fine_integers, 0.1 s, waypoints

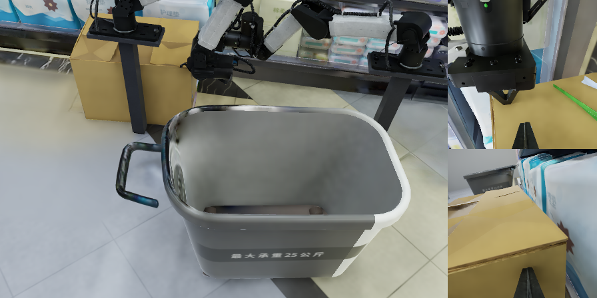R 261 224 255, 9 100 -4, 98 -9 -17, 0. L 180 198 250, 95 9 -31, -31 -1 -95, 0. Camera -1044 0 1203, 64 6 -76, 14 -99 4
26057,22386,25473,-13779,-10587,-11247,0,17981,19804,25045,-14753,13686,-9782,0

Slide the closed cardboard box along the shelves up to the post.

24347,22352,22982,-13286,-11088,-11057,0,17608,21675,23629,-14089,14056,-8913,0
